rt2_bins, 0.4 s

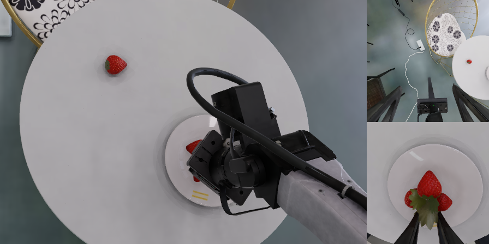R 201 -176 29, 16 8 -98, -29 -95 -13, 27. L 269 345 320, 49 -2 -87, -3 -100 0, 92. Camera -14 -7 700, 38 -15 -91, 27 -93 26

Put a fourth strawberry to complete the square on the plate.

0 127 129 128 128 128 128 177 128 128 128 128 128 128 0
